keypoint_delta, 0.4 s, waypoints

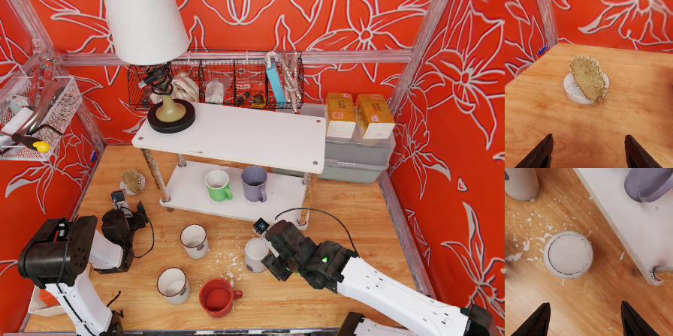R 59 733 328, -29 81 52, 69 -20 69, 63. L -419 827 532, -23 30 92, 97 1 24, 67. Camera 882, -1 76 64, 100 1 0

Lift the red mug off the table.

R460488487496501463452519462 L505506520482482508478480492
